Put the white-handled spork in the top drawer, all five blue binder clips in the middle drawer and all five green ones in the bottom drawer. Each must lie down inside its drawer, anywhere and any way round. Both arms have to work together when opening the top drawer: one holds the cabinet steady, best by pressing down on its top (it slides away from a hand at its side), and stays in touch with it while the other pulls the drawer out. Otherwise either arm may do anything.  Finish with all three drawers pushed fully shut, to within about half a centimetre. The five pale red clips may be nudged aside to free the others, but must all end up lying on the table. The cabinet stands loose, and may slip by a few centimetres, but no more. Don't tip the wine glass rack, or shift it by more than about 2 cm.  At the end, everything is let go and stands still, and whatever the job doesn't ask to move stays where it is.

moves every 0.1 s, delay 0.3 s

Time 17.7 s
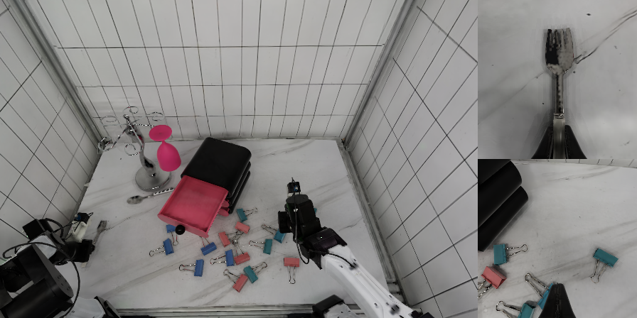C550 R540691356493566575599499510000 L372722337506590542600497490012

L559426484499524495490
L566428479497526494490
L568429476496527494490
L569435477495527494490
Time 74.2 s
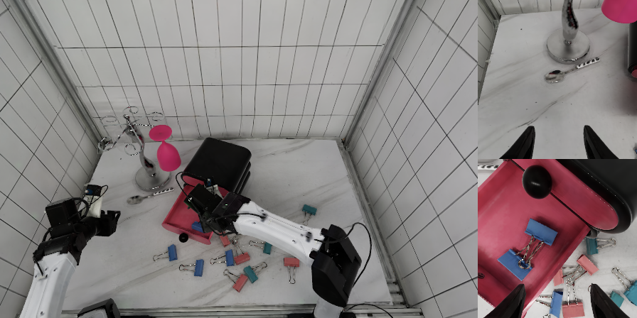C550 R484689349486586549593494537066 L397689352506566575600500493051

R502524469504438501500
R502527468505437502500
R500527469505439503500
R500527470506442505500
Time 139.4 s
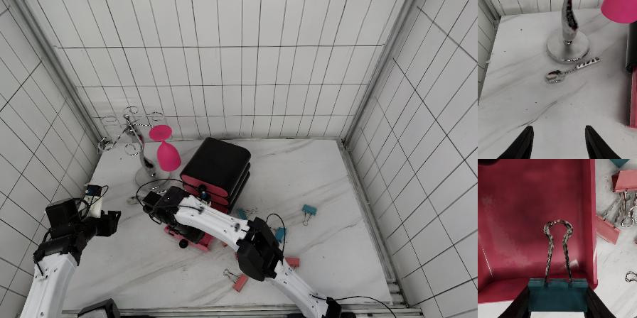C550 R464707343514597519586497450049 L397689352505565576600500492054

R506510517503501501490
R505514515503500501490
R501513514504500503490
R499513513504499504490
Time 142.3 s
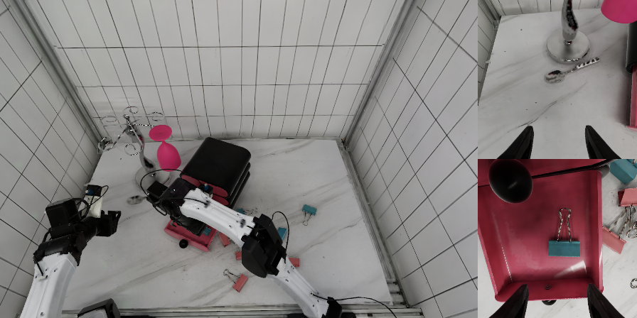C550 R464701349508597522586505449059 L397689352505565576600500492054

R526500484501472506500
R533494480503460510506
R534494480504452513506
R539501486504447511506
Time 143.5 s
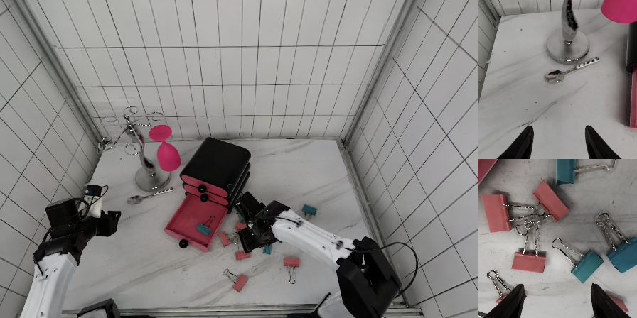C550 R516708338491598518591501542067 L397689352505565576600500492054

R525513514503458503500
R508519507500469503500
R498520503499479504500
R492513501500487505500
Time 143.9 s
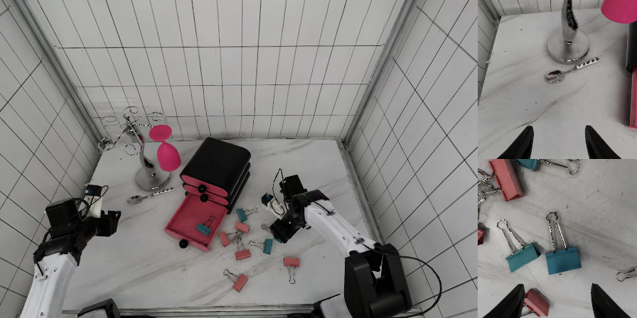C550 R537709347484597515567500574067 L397689352505565576600500492054

R492507501500492505500
R493500502500496503500
R495497501500498501500
R496497501
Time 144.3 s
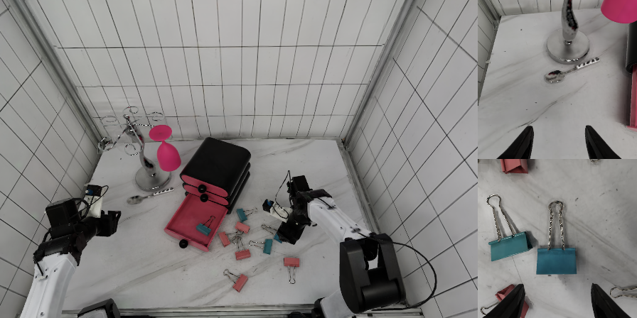C550 R540714348481598511551501586067 L397689352505565576600500492054

R497497502
R496497503
R496497503
R496497503
R496497503
R496497503
R496497503
R496497503
R496498503
R497499501
R497501499
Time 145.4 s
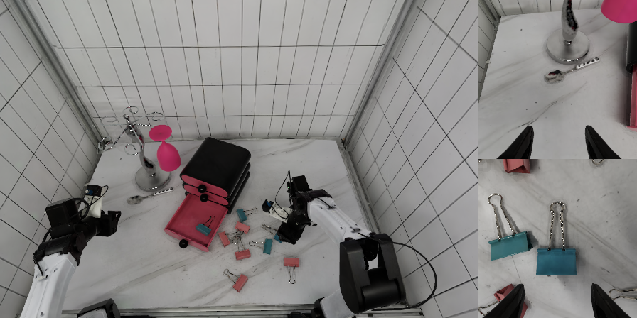C550 R540714348481598511550500587067 L397689352505565576600500492054

R497501499
R497501499
R497501499
R497501499
R497501499
R497501499
R497501499
R498501500
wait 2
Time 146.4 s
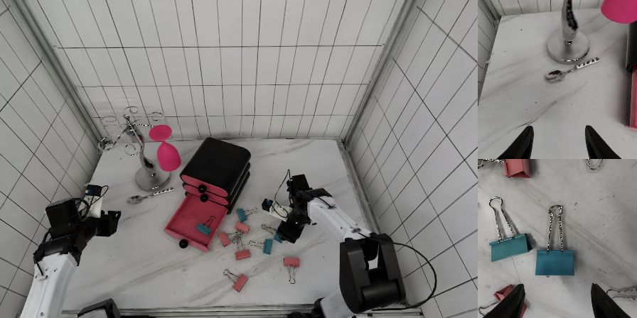C550 R539713348481597511550500587067 L397689352505565576600500492054

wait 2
R499507500
R498513501
R498521500500501499500
R498527499
R499530497500503499500
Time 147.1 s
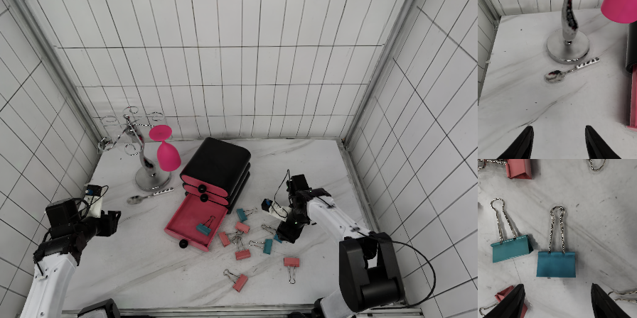C550 R539714348480597511549501587067 L397689352505565576600500492054

R500529500501504499500
R499524502502504499500
R499519503502503499500
R500514503502502499500
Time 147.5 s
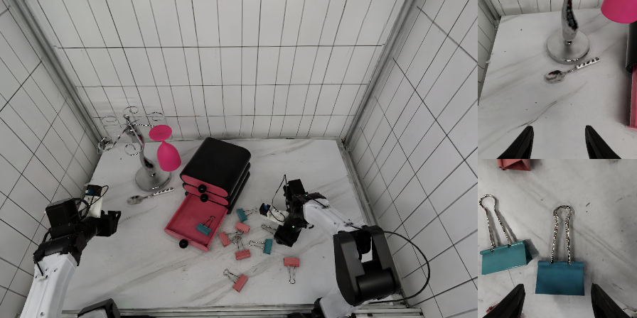C550 R538721347480598509549502587067 L397689352505565576600500492054

R501510501
R502509499500502500500
R503508497
R504508496499502499460
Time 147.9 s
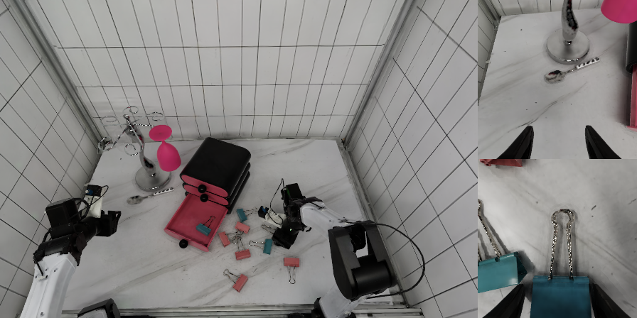C550 R536725348480597510550501587067 L397689352505565576600500492054

R504508495499502499460
R504508494498502499460
R504508493498502499460
R504508493498502499460
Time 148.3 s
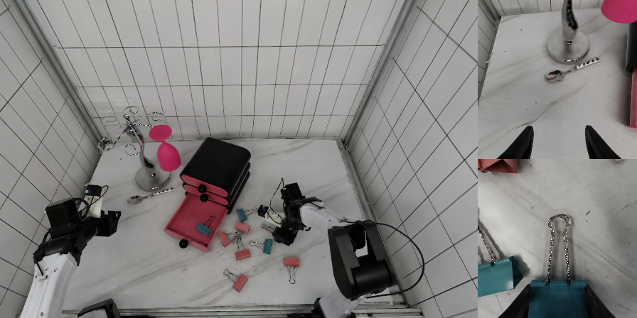C550 R536725350479597512550500587049 L397689352505565576600500492054

R504497493498502499490
R504485493498502499490
R502473492498504498490
R498461493500506498490
R484453488501510499490
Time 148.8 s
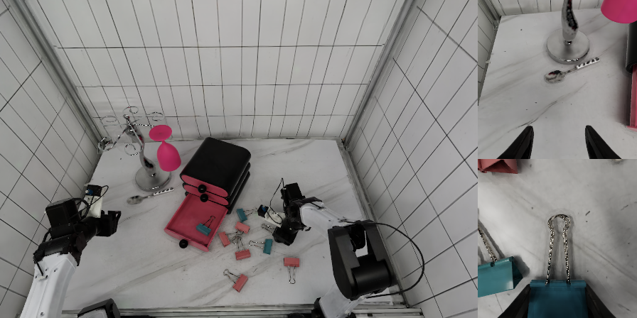C550 R536725349479597512550500587049 L397689352505565576600500492054

R474451481500515499490
R459455471499522500490
R451459467498529501490
R447461466498534502490
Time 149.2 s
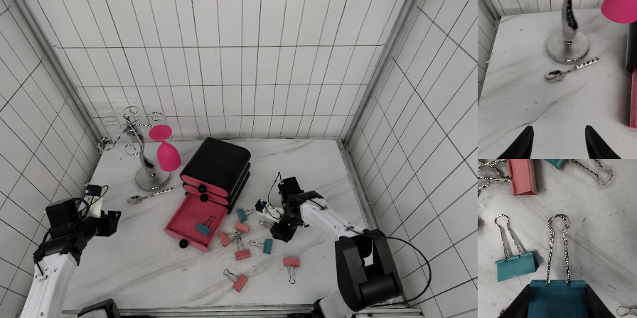C550 R532714348479597513552500586049 L397689352505565576600500492054

R447461469499538503490
R447464473500541503490
R446469475500542501490
R446475482500543501490
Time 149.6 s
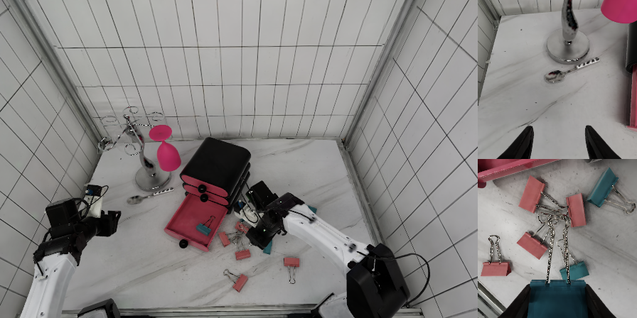C550 R511701336479597514564503577049 L397689352505565576600500492054

R447479488501544501490
R451488505504547503490
R453495519506548504490
R456511540507550504490
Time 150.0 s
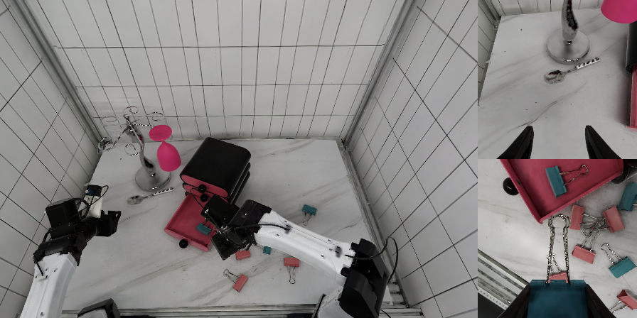C550 R488690325480596518583507555049 L397689352505565576600500492054

R456521554508551504490
R458528562509550504490
R459529565510549505490
R471525559511543504490
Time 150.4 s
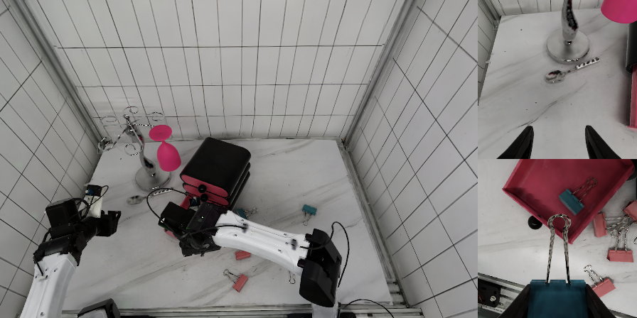C550 R469690328486596525598510519049 L397689352505565576600500492054

R481521553510538502490
R498514540508528499490
R510510531507521498490
R518505519506514495490
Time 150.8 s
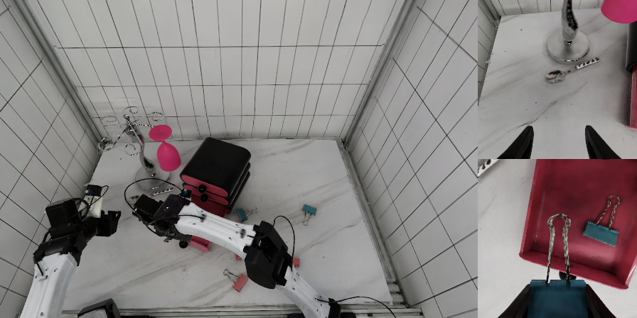C550 R451702344493594534596516478049 L397689352505565576600500492054

R516501514506509495490
R508499509505505498490
R502499507504503500490
R502499507504502500490
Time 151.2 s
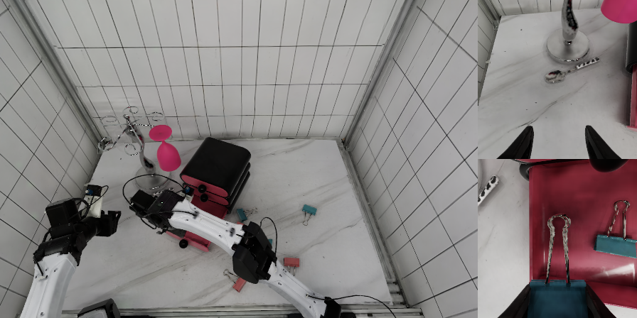C550 R449705351497593537591518462049 L397689352505565576600500492054

R503498508504502500490
R503499508504503500490
R503497508504503500490
R504496508504503500490
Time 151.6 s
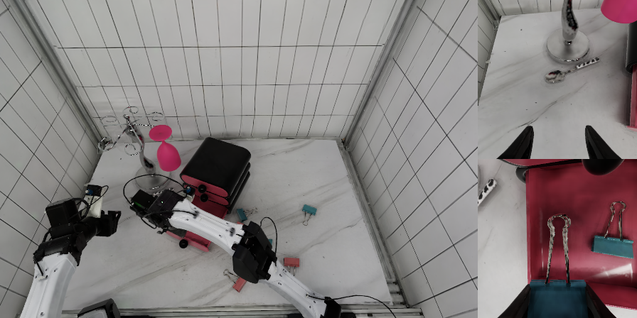C550 R450705351498593537590517461049 L397689352505565576600500492054

R504496507504502500490
R504496507504502500490
R504496507504503500490
R503492508504503500490
R503492508504502501490
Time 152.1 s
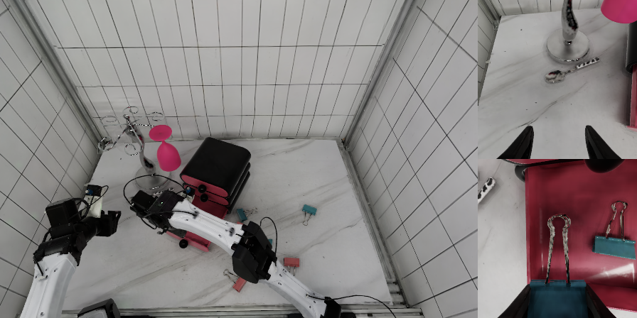C550 R450706351498593537590517461049 L397689352505565576600500492054

R503492508504502501490
R504496507503503499490
R504494507504503500490
R504494507504503500490
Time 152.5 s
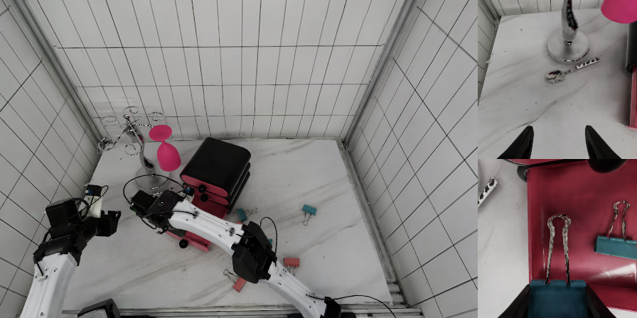C550 R449706351498593537590518461049 L397689352505565576600500492054

R505499507503503499490
R506498507503503499490
R506498507503503499490
R505500511505503498490 L499500500500501499500
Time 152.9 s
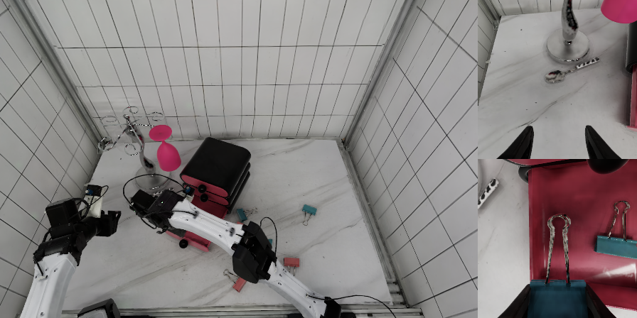C550 R449705351497593538590519461049 L397689352505565576600500492054

R505503514506504498490 L497499501499502498500
R506512516506505497490 L495499501
R506522518505505495490 L494498500
R505530516505505494490 L497496500
R504535515504504493490 L499496500
R505532513503504494490 L499497500501501501500
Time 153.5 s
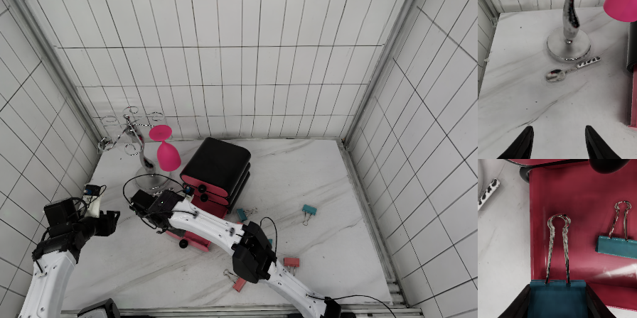C550 R449706352497593538590519461049 L396689352507566575600499492054

R506529510503503494490 L498498499501499502500
R506521509503503495490 L498498499
R506516508503503496490 L498498499
R507514507502502496490 L497499499
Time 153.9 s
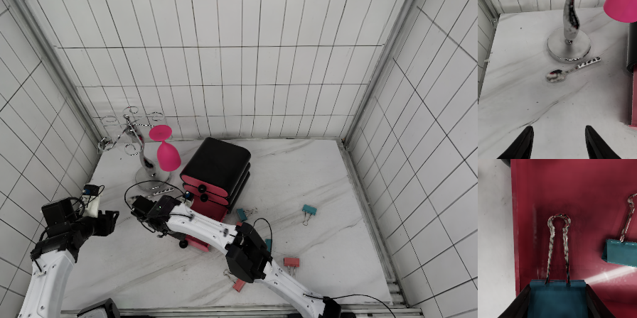C550 R448715352501593536591514460049 L395689352507566575600499492054

R507513507502502496490 L498499499
R507512506502502496490
R508511505502502495490
R508511505502502495514
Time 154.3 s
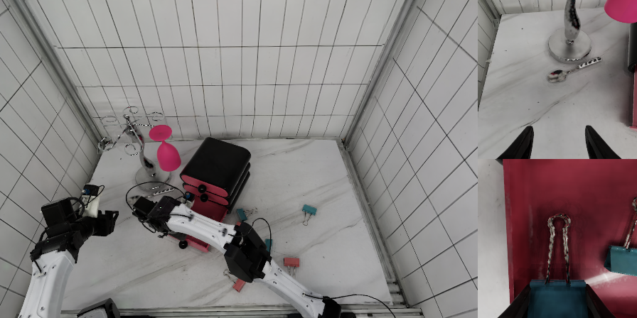C550 R449717353502593536591513460049 L395689352506566575600499492054

R507511505502502496511
R507511506502502496510
R507511505502502496500
R507511505502502496500
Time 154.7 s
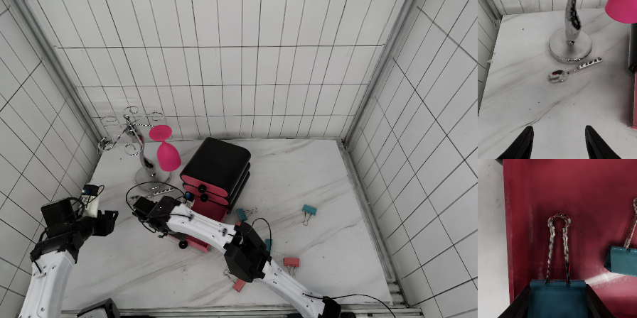C550 R449717353502593536591513460054 L395689352506565575600500493054

R507511505502502496500
R508500501500501497500
R509490497499501498500
R508475495500500501500
R507461494501500503500
R506454496503500505500
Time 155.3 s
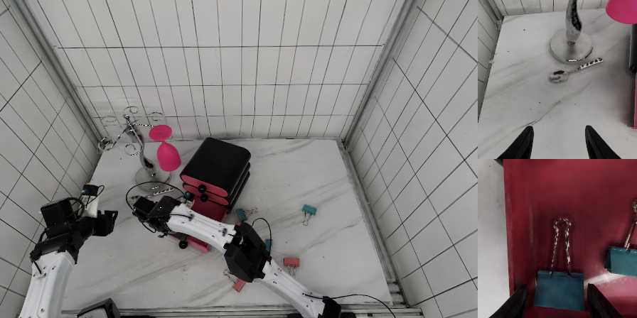C550 R449717353503593536591513460060 L395689352505565576600500493054

R505450500505501506500
R505457502506497507500
R507468503507493506500
R524472496508482503500
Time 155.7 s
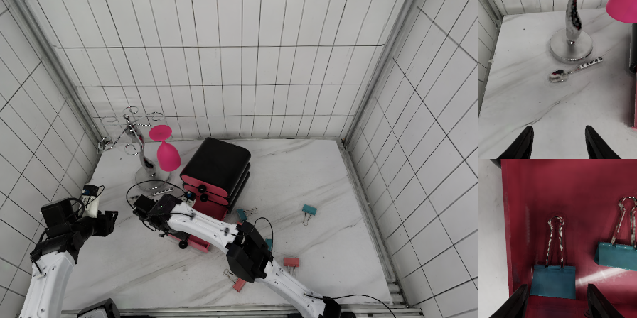C550 R450713352502594535591513460060 L395689352505565575600500493054

R534468492510472503500
R545459486513461503506
R547450487517453506506
R549453489519448507506
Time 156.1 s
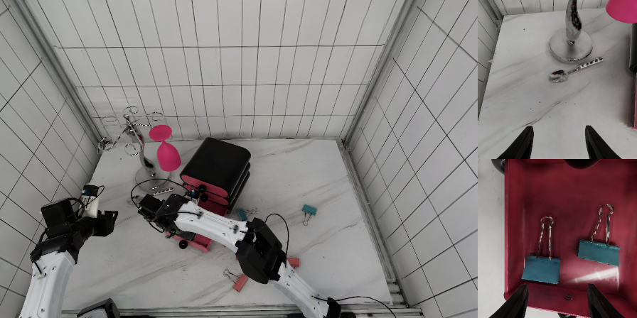C550 R458709348500594535594511469060 L395689352505565576600500493054

R550461489520445506500
R552477494522444505500
R554490496522443505500
R558503501523442506500
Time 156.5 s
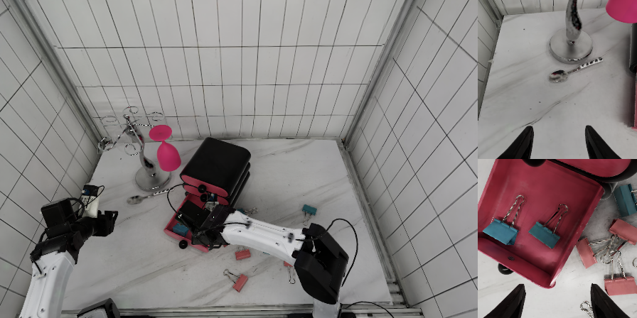C550 R480700339484591538599512512067 L395689352505565576600500493054

R558509503523441507500
R554513503524441509500
R550515500524439510500
R535520491518445511500
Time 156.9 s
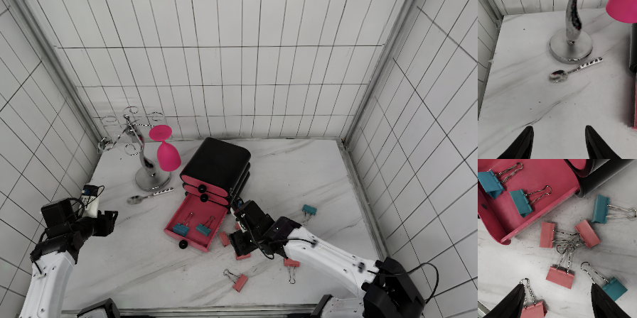C550 R505702337463586535581512557067 L395689352505565576600500493054

R526525482511451511500
R511522485510462509500
R498512492513473508500
R491499498514483507500
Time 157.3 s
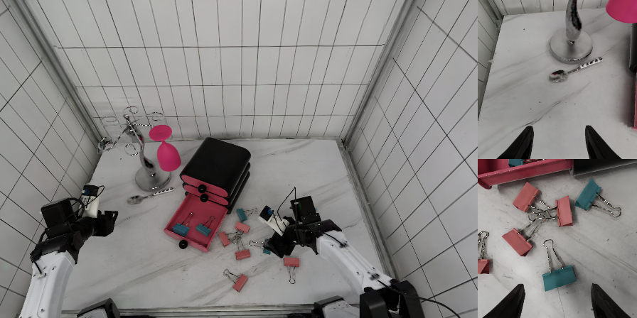C550 R526711339445580524551509586067 L395689352505565576600500493054

R493494501511490505500
R496493501507495502500
R498493500504497500500
R499493501503499500500
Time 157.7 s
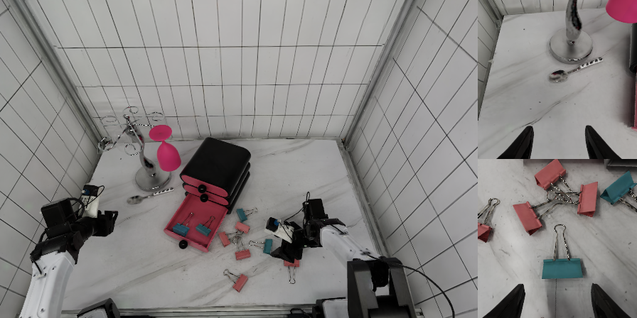C550 R528716336437576514528505596067 L395689352505565576600500493054

R499493501
R499493502503499501500
R499493502503499501500
R499493502503499501500
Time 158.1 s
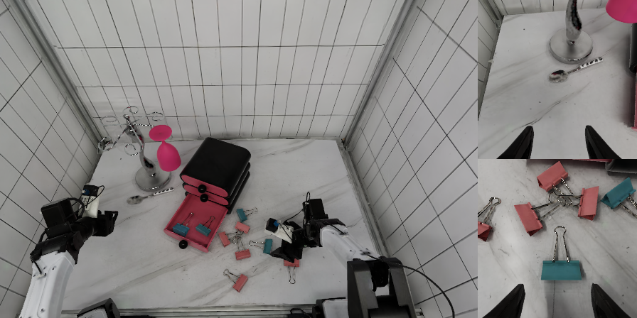C550 R528716336436576514526503597067 L395689352505565576600500493054

R499493502503499501500
R499493502503499501500
R499493502503499501500
R499494502
R499497501
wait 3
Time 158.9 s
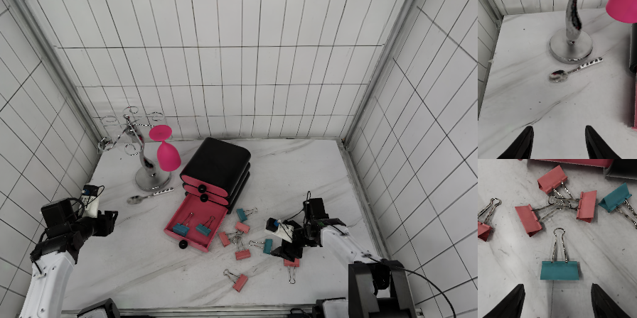C550 R528715337436575515525501597067 L395689352505565576600500493054

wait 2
R499505500500501500500
R498511500500501499500
R497519501
R496527500498502498500
R495531500497503497500
R495531502498503497500
R496526504500504497500
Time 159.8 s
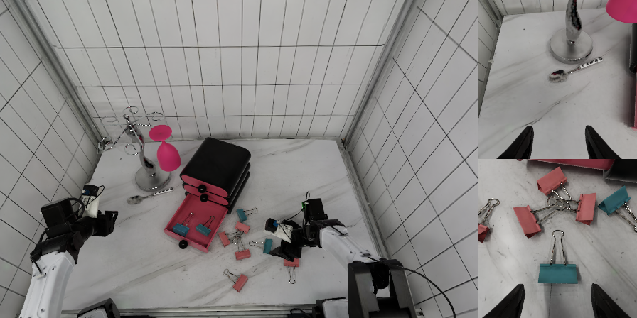C550 R527716337436575516524499597067 L395689352505565576600500493054

R498522504500504498500
R500516503500504498500
R501513502500503498500
R501511500499502498500
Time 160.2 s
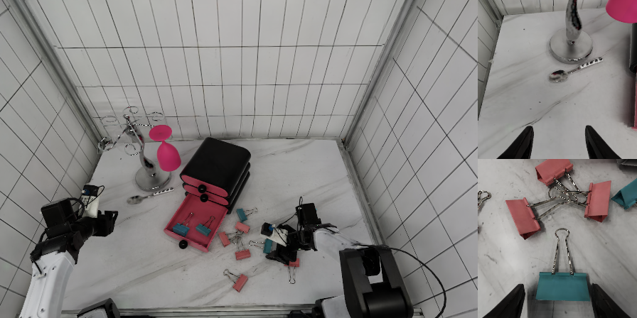C550 R525723337436575515524501597067 L395689352505565576600500493054

R501511497498502498500
R502511496497502498460
R502510496497502498460
R503510495497502498460
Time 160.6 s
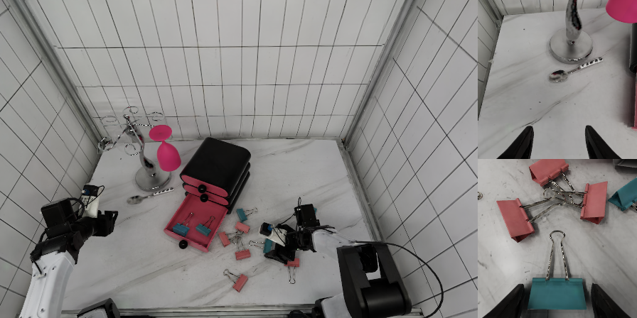C550 R524724339435574517524499597067 L395689352505565576600500493054

R503510495497502498460
R503510495497502498460
R502499496497502498490
R501487497497502499490
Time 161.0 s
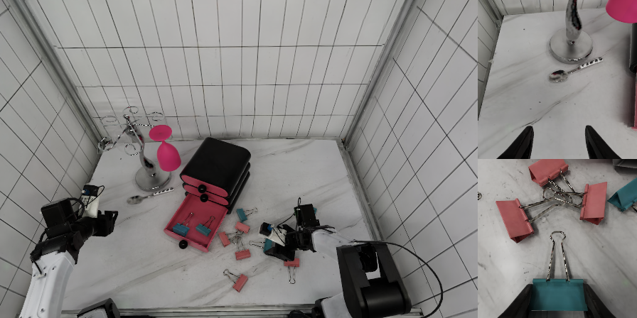C550 R524724339435574517524499597049 L395689352505565576600500493054

R497474499497505498490
R492463503499508497490
R473453511502517499490
R458450517503526501490
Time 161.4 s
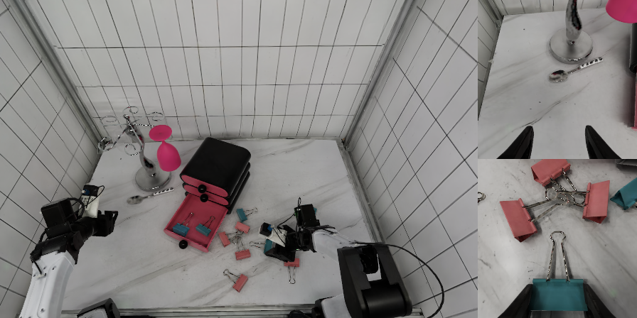C550 R524723338435575516525501597049 L395689352505565576600500493054

R442452519501538503490
R433453527500549505490
R434464530498557502490
R439473532497562499490
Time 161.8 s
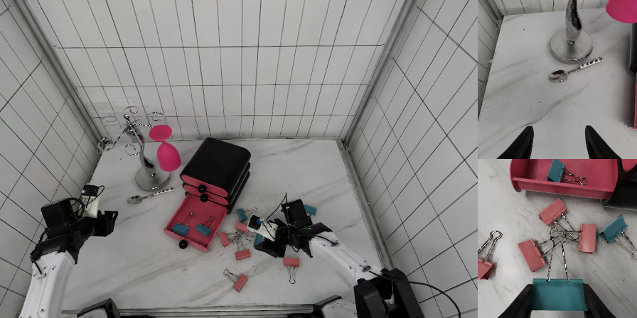C550 R512709338438574524532497595049 L395689352505565576600500493054

R443474535499565499490
R445469534503565499490
R448467533506563500490
R452470531507560500490
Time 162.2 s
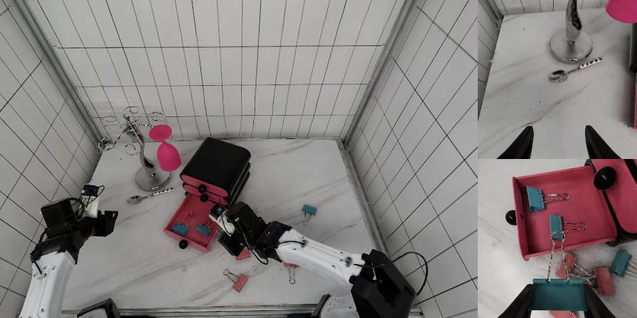C550 R484699339452578541564499577049 L395689352505565576600500493054

R469494532507554498490
R482516533506548496490
R502539531505538493490
R510547530505529493490
